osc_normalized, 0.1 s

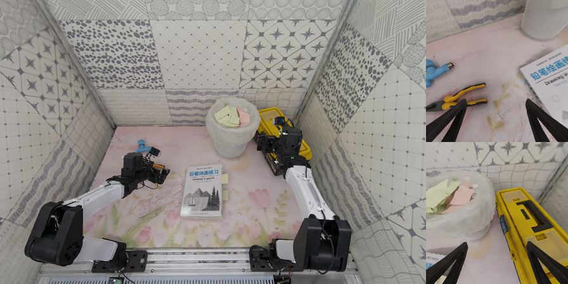R 427 -312 256, 88 5 -47, 4 -100 -4, 94. L 369 193 110, 68 -35 -64, -47 -88 -1, 94. Camera -113 -58 887, 63 0 -77, -1 -100 0

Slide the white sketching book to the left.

[0.083, -0.085, -0.004, -0.005, 0.016, 0.039, -0.99, -0.025, -0.083, 0.010, 0.064, 0.065, -0.141, -1.00]
